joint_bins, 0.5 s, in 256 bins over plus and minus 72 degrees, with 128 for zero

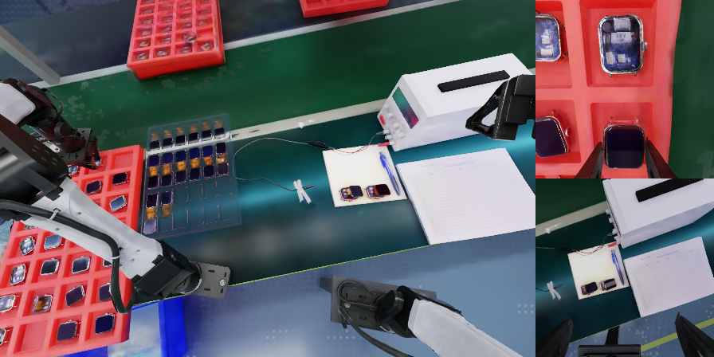R joints -13 77 100 -85 -5 -11, 272 -277 297, 47 -1 -88, -1 -100 1, 92. L joints 51 125 99 -58 -11 -56, 259 593 32, -8 21 -97, 96 29 -1, 36. Camera 57 3 547, 37 12 -92, 15 -99 -7

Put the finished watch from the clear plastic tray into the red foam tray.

128 128 128 128 128 128 255 128 128 128 129 128 128 70
